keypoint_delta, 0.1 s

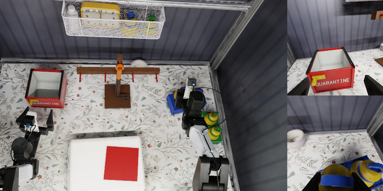R 316 1048 525, 2 51 86, 100 0 -2, 52. L -314 1046 396, 8 0 100, 99 7 -8, 92. Camera 1205, 11 90 43, 99 -12 0

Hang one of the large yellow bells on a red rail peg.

R469462489532496500449496504
